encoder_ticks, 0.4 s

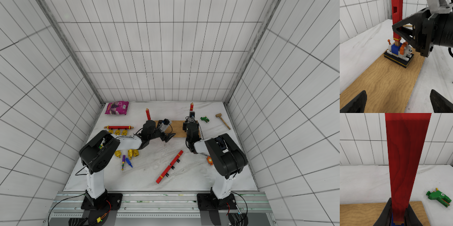R joints 21 106 41 54 25 4, 466 -199 120, 98 -8 -18, -7 -100 2, 16. L joints -36 115 59 35 22 8, 392 -64 91, 47 -81 -35, -86 -50 1, 92. Camera -47 -62 794, 64 1 -77, 0 -100 -1
2285,3257,2510,2667,2333,2095,16,1636,3358,2718,2448,2301,2139,92

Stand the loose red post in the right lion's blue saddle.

2279,3285,2503,2712,2330,2094,0,1636,3358,2718,2448,2301,2139,92
